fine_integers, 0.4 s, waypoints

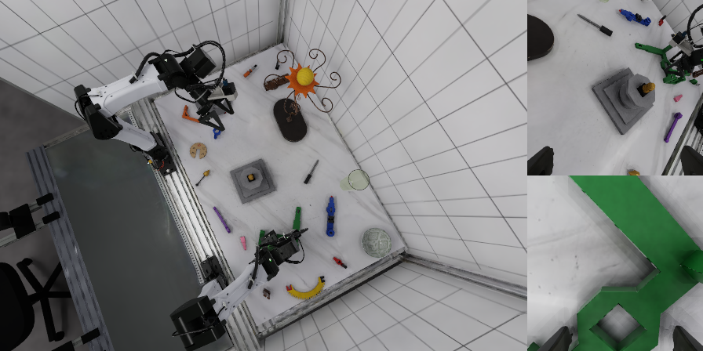R 293 -282 19, 25 4 -97, 16 -99 0, 80. L 325 211 240, 32 -72 -61, -59 -66 47, 99. Camera 297 -149 976, 8 16 -98, 89 -45 0
29255,-28154,1895,-30851,-2472,-4023,8009,32503,21093,23993,22534,-5945,7110,9860

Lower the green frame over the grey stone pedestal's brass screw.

29435,-28079,1680,-30869,-2475,-4017,7988,32509,21095,23995,22531,-5936,7104,9860
